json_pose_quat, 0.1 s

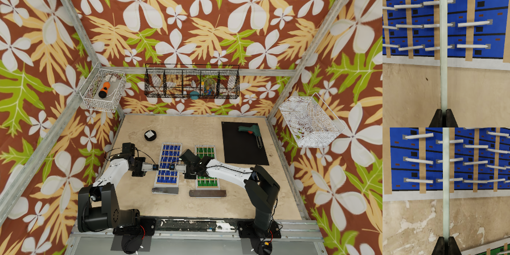R 269 66 69, 28 37 -88, 95 -2 30, 6. L 278 287 58, 27 -30 -91, -96 2 -29, 5. Camera -87 33 909, 62 0 -78, 2 -100 1
{"right": {"position": [0.269, 0.066, 0.069], "rotation": [0.027, -0.673, -0.699, -0.240], "gripper": 0.006}, "left": {"position": [0.278, 0.287, 0.058], "rotation": [0.005, 0.667, -0.716, 0.207], "gripper": 0.005}}

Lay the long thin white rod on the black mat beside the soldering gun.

{"right": {"position": [0.273, 0.056, 0.076], "rotation": [0.009, -0.681, -0.695, -0.231], "gripper": 0.000}, "left": {"position": [0.282, 0.278, 0.075], "rotation": [0.013, 0.658, -0.716, 0.233], "gripper": 0.000}}
